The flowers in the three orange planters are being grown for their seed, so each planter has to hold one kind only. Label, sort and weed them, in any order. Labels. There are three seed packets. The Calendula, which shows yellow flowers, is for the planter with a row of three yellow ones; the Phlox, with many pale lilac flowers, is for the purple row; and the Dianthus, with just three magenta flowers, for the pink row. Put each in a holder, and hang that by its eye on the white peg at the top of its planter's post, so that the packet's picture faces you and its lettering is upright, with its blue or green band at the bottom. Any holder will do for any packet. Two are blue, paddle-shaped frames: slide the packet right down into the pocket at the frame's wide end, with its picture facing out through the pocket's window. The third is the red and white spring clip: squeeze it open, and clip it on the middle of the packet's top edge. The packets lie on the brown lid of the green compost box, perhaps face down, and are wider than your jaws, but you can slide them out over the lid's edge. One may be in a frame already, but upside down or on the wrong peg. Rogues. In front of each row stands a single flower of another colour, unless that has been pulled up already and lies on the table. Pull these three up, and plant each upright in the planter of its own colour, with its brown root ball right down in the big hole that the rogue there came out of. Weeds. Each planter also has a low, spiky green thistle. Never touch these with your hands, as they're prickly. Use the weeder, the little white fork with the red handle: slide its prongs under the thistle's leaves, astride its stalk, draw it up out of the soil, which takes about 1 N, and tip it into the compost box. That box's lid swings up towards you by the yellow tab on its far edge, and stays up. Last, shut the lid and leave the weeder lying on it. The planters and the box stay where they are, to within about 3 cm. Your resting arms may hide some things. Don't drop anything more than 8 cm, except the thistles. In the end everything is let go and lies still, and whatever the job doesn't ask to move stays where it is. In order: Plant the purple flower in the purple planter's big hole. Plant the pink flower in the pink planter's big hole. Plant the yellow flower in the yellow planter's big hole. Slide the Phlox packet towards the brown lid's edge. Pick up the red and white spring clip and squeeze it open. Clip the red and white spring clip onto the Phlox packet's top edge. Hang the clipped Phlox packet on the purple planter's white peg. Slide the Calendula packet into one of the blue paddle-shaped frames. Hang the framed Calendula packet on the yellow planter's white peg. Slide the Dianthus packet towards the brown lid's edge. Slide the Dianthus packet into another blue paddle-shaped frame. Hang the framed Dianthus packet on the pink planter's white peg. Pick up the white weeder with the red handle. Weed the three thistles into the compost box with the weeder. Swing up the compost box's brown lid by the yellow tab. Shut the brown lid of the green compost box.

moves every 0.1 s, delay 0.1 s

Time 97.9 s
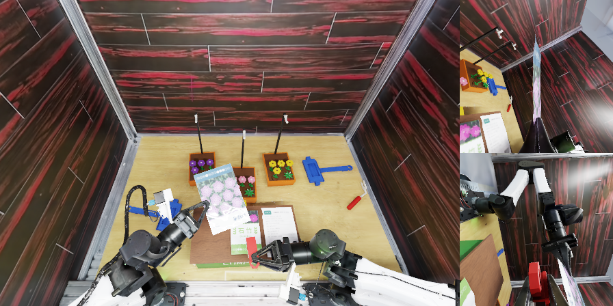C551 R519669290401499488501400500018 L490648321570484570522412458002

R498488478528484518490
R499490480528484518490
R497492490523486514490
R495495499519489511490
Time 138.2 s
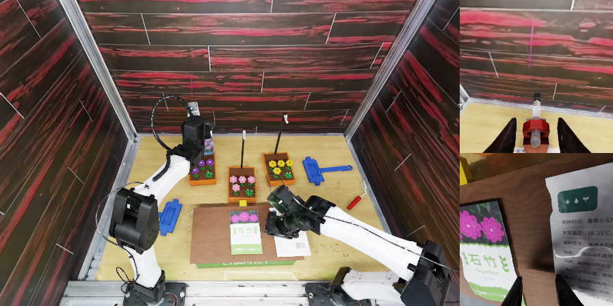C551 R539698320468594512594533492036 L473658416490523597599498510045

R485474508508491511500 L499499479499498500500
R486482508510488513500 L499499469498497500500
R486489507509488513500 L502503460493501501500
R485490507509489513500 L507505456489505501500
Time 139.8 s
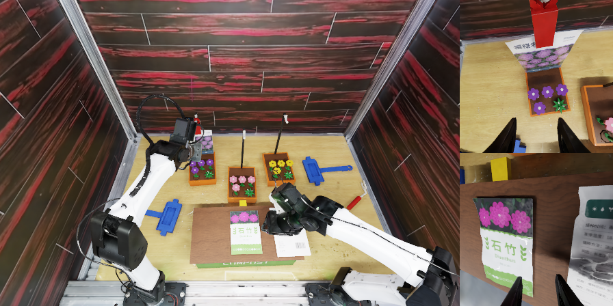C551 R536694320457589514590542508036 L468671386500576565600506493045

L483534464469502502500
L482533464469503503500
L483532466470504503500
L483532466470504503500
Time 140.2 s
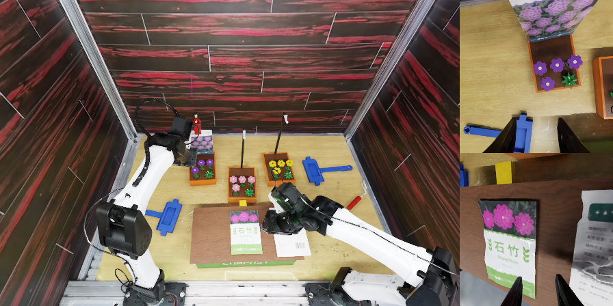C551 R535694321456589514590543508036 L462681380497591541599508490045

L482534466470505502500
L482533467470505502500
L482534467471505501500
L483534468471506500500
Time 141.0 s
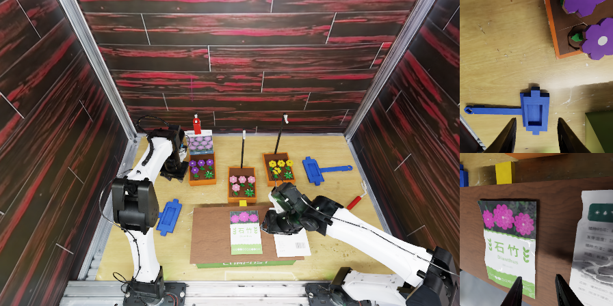C551 R535694321456589514590543508036 L450702372494600499598506480045

L495525479488500499500
L495527479489499499500
L496527482490498499500
L497524484491498499500
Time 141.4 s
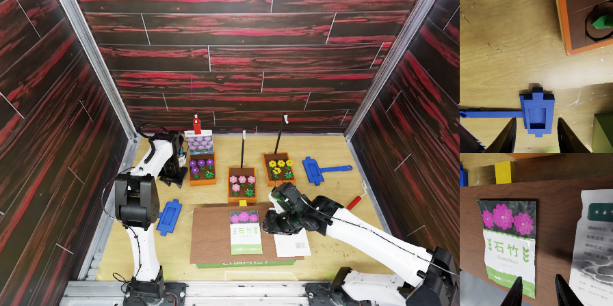C551 R535693321457589514590543508036 L448710370494599491598504478045

L498517485492498499500
L499514484492499499500
L499512483492499499500
L499513481492499499500
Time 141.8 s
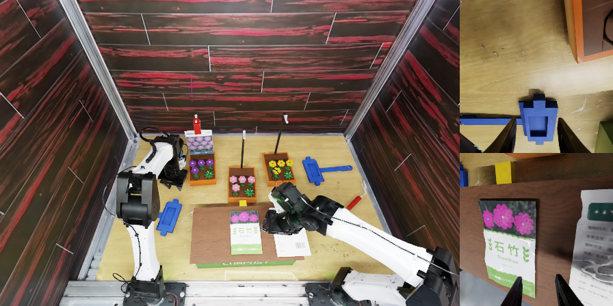C551 R535693321457589514590543508036 L448714371494599491598504479045

L499514480491499499500
L499514480491498499500
L499513481492498499500
L499510481492498499500
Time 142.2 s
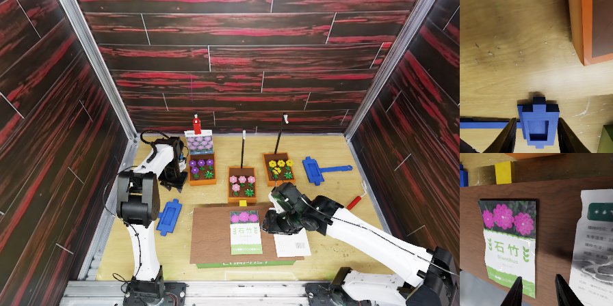C551 R535693321457589514590543508036 L447717370494599489598504479045

L500507482492499499500
L500504483492499499500
L500504483492499499500
L500504483492499499500
L500503483492499499500
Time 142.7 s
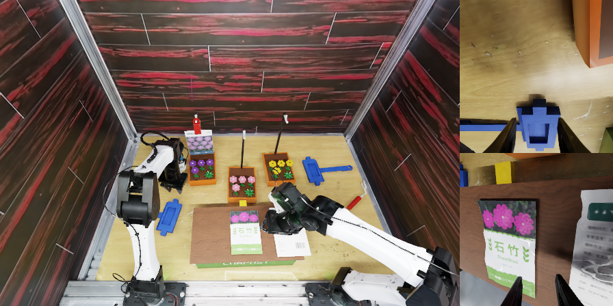C551 R535693321457589514590543508036 L447718369494599489598504479045

L500503483493499499500
L500502485494499499500
L500501490496499500500
L500499496
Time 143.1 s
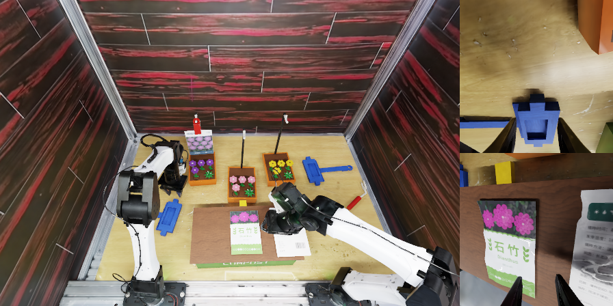C551 R535693321457589514590543508036 L447719366495598483598502479045

hold
hold
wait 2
R500507500498500498500 L500508500
R500513501496500496500 L499517499500498501500
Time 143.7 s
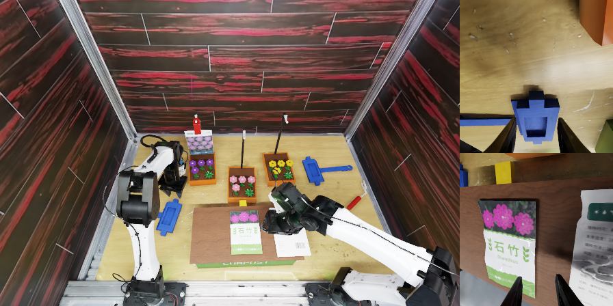C551 R535694321457589514590543508036 L447719365495598482598502479045

R500513501497500496500 L499516499
R500511500497500497500 L499517502
R500508500498500497500 L499518504
R500509499497500497500 L498518504502498501500
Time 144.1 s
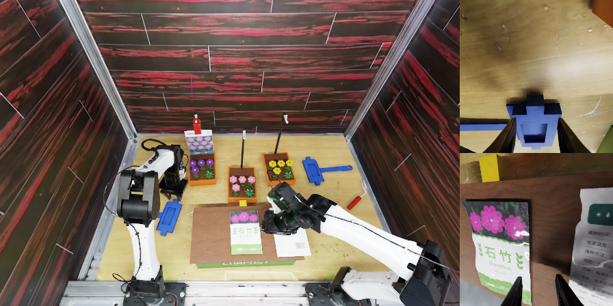C551 R535697321460591511592539506036 L447724363494598480598502481045

R500509500498500497500 L498516504
R501505499 L498512506
R501502499 L499510504
R503501499 L499509504
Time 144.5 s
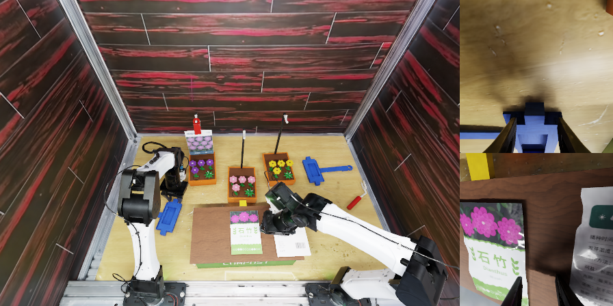C551 R535699321462592509593537505036 L447726363494598480598502482045

R505501499500501500500 L498509504
R507501499 L498509504
R508501499500502500500 L499509504
R509501498 L498509504
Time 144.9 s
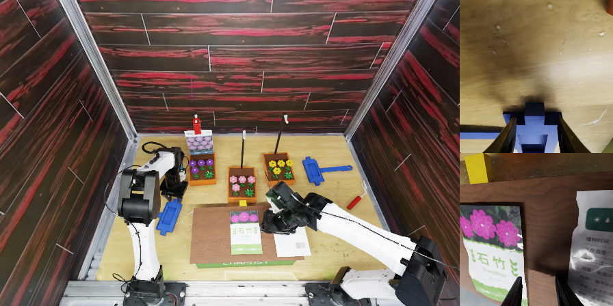C551 R536699322462592510593537504036 L447726363494598480598502482045

R511501496500502500500 L499509504
R510502495 L499509504
R508503494 L498509504
R506504494 L499509504
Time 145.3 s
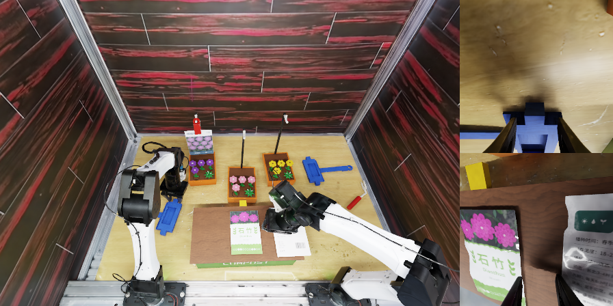C551 R537698323462592511592538502036 L447726363494598480598502482045

R505505494 L499509504
R504503496 L499509504
R502502497 L498509504
R501502498 L498509504
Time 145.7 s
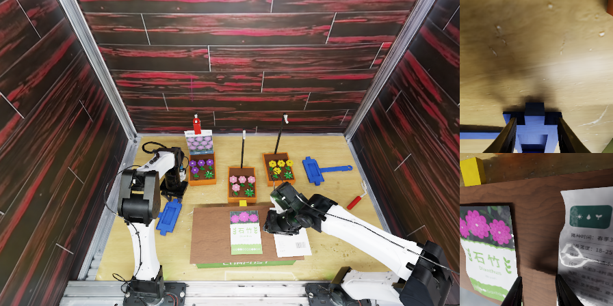C551 R538699322462592511592538502036 L447726363494598480598502482045

R501502498 L499509504
R501502499 L499509504
R501502499 L499509504
L498509504
R501502499 L499509504
L499509504
L499509504
L499509504
L498509504
L499509504
L498509504
L499509504
L498509504
R495498499 L498509504502500500464
R489495499 L498509504502500500464
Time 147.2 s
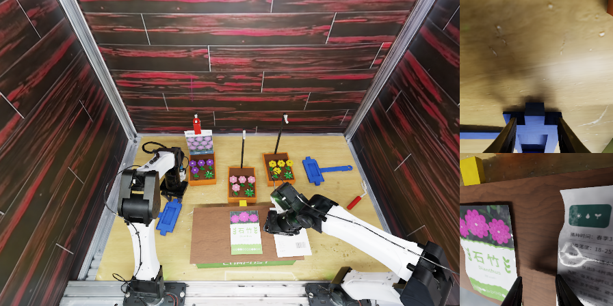C551 R538699322462592511592538502036 L447726363494598481598503482029

R486488500 L500508503501500500481
R485481501 L500507503501500500491
R488473503 L500507503501500500491
R491468505503500503500 L500506503501500500491
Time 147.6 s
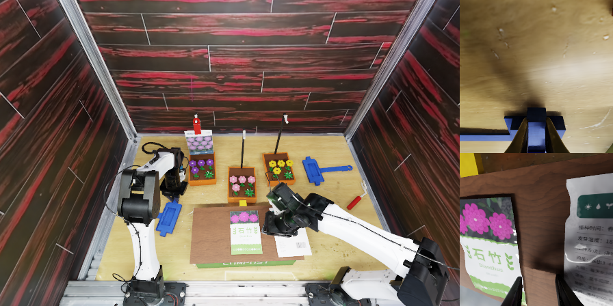C551 R537698320464593508593536501036 L447727363494598481598502482019

R495477505506499505500 L500506503
R498487504508498507500 L500506502
R499494504508498508500 L500499502
R497494506509497508500 L500494503
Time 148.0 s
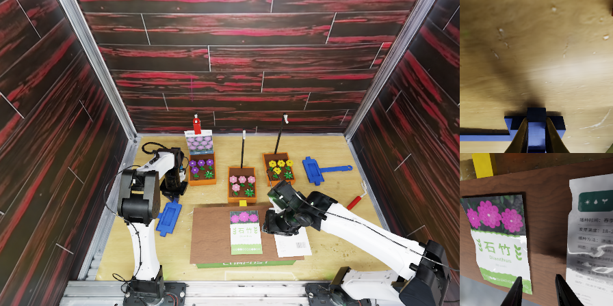C551 R537695319463593509593537501036 L447727363494598481598502482019

R492490509509497508500 L500493503
R490488511508498507500 L500489503
R490486511508498506500 L500486503
R490486511507498506500 L500483503
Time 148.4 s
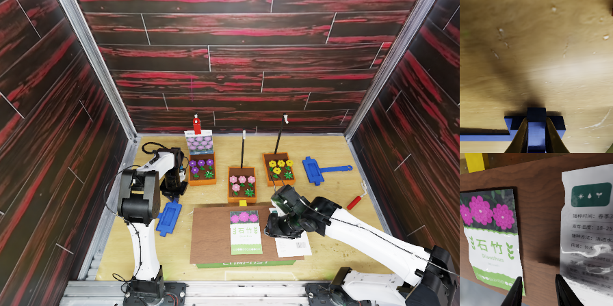C551 R538697318462592510592538503036 L447727363494598481598502482019

R491487510507498506500 L500480503
R491487509506498506500 L500479502
R492488508506498505500 L500478501
R494491506504499503500 L500479501
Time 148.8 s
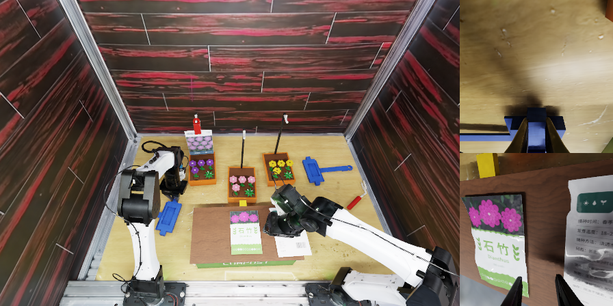C551 R537695320459590513591541505036 L447725363494598480598502482019

R496493504502499502500 L500480502
R497495503 L500481503
R498496502 L500482503
R499498501 L500483503
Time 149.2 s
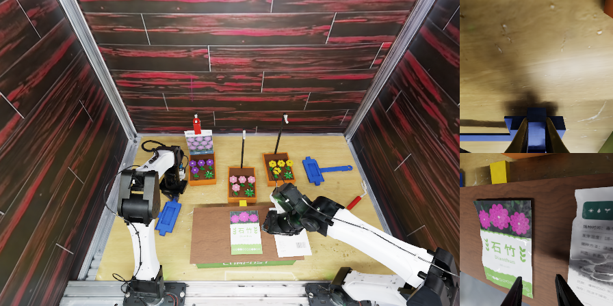C551 R536694321457589515590542507036 L447724363494598479598502482019

L500483503
L500484503
L500487502
L500492501
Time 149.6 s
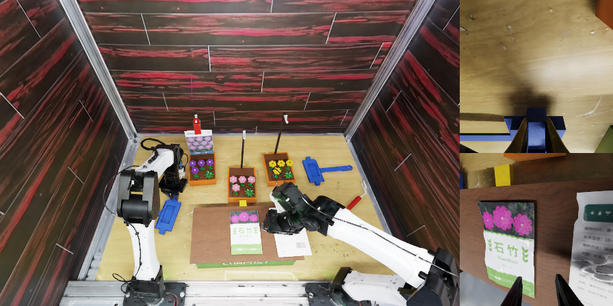C551 R536693321457589515590543507036 L447721363494598481598502482019

R500502499 L500497500
hold
hold
L500502501
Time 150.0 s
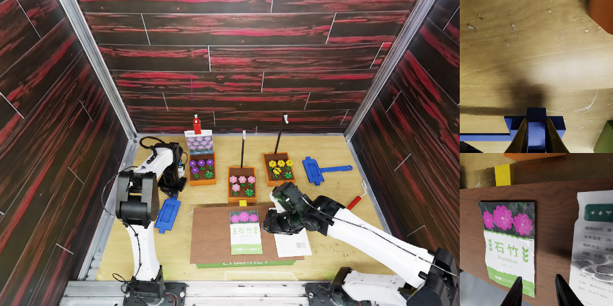C551 R536693321456589515590543507036 L447720363494598481598502482019

L500502501
hold
hold
hold
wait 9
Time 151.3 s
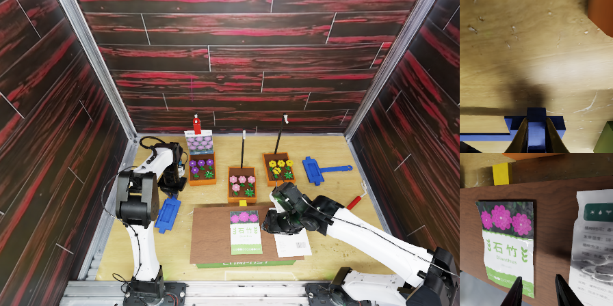C551 R536693321457589515590543507036 L447720364494598482598503482019

hold
R500506500498501498500
R500513501497501496500
R500512501497501496500
R500512502497501496500
R501511502497501497500
